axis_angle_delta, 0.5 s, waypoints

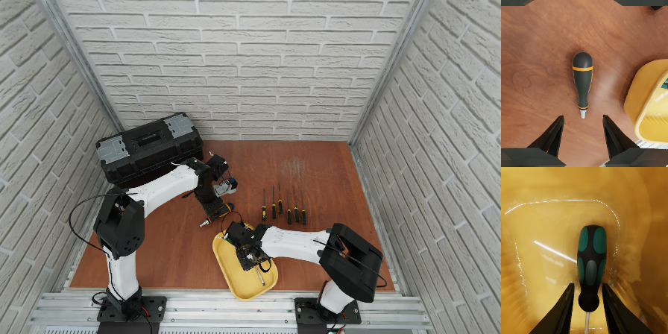R 156 -67 24, 14 7 -99, 47 -88 0, 38. L 318 79 87, 4 -7 -100, -81 -59 1, 55. Camera -112 -55 888, 62 -1 -79, 1 -100 1

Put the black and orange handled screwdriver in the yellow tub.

right position: -0.4 -0.2 3.3; rotation: 0.71 0.70 0.09 0.5; gripper: 3.8
left position: 1.0 -0.8 -3.1; rotation: 0.02 0.91 -0.42 0.3; gripper: 5.6
